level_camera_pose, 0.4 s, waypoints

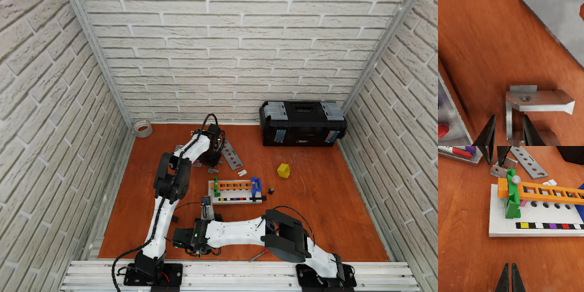R -16 835 326, 16 56 81, 97 -22 -4, 3. L -37 877 586, 6 99 14, 92 0 -39, 29. Camera 895, 1 78 62, 100 -1 0
R496709332516556581597478496003 L491719396506599514592500461029

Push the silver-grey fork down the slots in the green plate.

R496709332515556581598478497002 L491720396505599514592501462028
